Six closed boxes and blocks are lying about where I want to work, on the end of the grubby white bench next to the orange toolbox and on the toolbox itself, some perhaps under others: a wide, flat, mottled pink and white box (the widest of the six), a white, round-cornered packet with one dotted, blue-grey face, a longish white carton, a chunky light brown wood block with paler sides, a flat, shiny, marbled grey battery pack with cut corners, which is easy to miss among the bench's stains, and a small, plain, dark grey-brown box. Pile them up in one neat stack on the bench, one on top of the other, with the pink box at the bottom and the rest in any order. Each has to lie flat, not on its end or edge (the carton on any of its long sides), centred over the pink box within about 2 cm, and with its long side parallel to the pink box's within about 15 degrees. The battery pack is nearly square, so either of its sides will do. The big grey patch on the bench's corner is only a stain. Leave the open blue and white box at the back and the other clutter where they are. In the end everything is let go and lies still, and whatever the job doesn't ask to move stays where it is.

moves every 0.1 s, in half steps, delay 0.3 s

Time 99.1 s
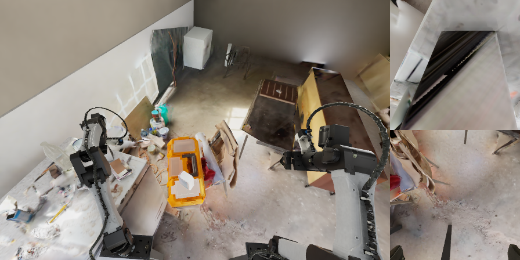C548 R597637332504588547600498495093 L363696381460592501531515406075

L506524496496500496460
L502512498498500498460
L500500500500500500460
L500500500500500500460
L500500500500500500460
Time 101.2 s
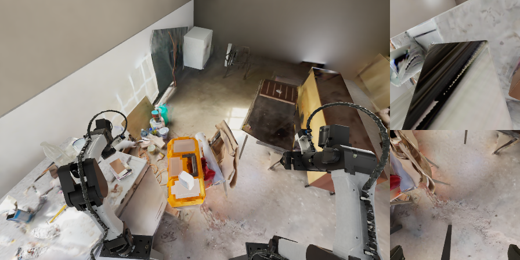C548 R597637332504588547600498495093 L377684369447582523568557454056

L514420505620436495490
L514422507622438490490
L514420509624438488490
L516420509625440482490
L518422505625442480490
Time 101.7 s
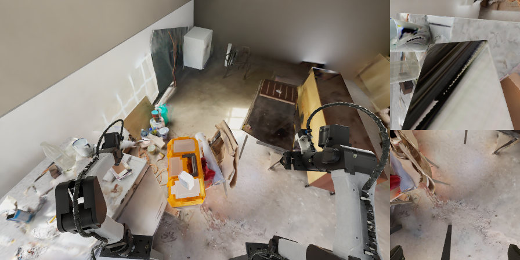C548 R597637332504588547600498495093 L386686363440570540578563508056

L520428501625446474490
L522436499623450472490
L518446501607458475490
L514456503593466480490
L504458510572474489490
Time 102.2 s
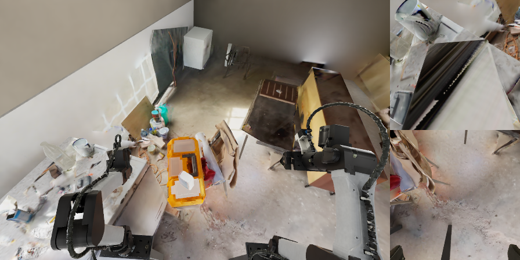C548 R597637332504588547600498495093 L393689358436556553576538552056

L497460512554480496490
L491454516542484498490
L489450515534486500490
L489448515530488501490
L489448513528490503490
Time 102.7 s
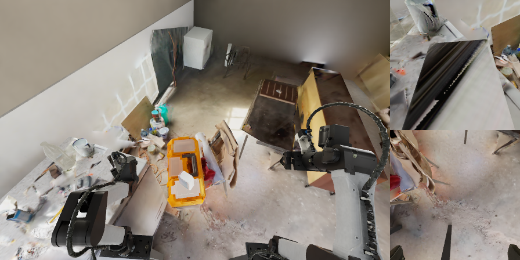C548 R597637332504588547600498495093 L397693356434545560571511570055

L489448513526490503490
L489448513526490503490
L490452510524490503490
L492456510520492503490
L496464510516496503490
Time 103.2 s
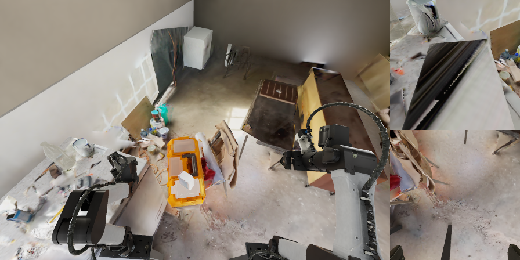C548 R597637332504588547600498495093 L397692357433543561570508571055

L498474508510498502490
L500484506
L502492506
L502496506
L502500504
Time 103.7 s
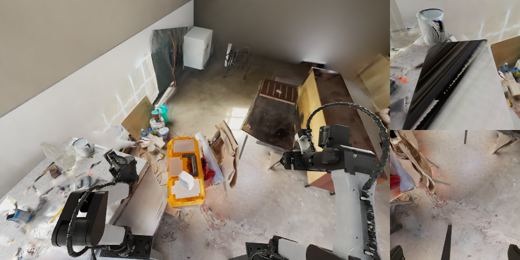C548 R597637332504588547600498495093 L396687357430536561566502575055

hold
L502506500
L502506500
L502506500
L500506500
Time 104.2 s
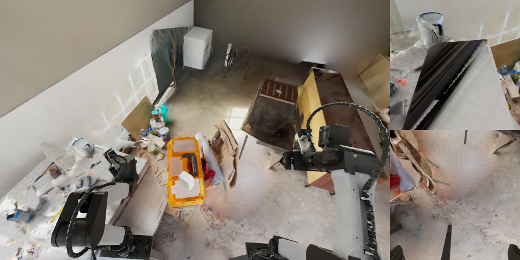C548 R597637332504588547600498495093 L396686358430535562566501575055

L500504500
hold
hold
hold
hold
L502520500
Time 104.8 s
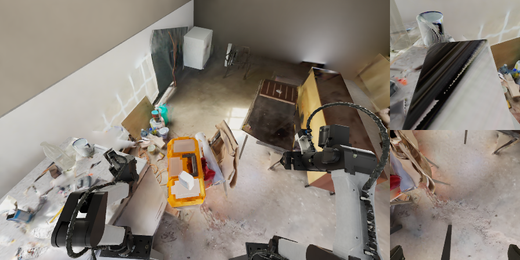C548 R597637332504588547600498495093 L396686358430535562566502575055

L502538498
L502548498
L502552492
L502538490
L500524494
L500514494
L500512494
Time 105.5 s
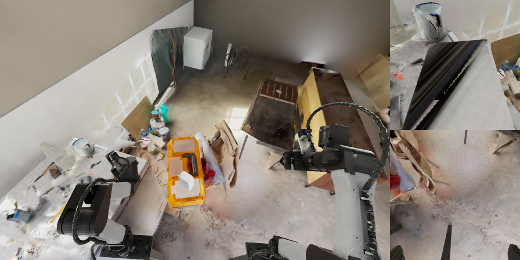C548 R597637332504588547600498495093 L396692358430537561567503575055

L502514490
L499516488
L499518488498500502532
L499518486496500502532
L499516488496500502528
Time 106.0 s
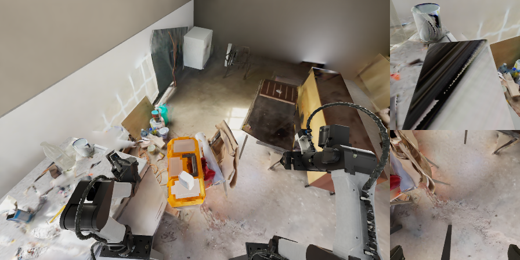C548 R597637332504588547600498495093 L396692359430535562567501575055

L499518488492500500500
L500518490492500500500
L500516492492500500500
L502496492498500500500
L504476492506502502500
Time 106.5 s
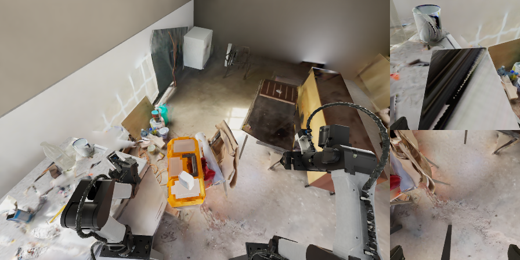C548 R597637332504588547600498495093 L396693359430533563567499575086

L508428492522502501500
L510382492538504500500
L518344491552506500507
L521338487554508500507
L545388484522516501500
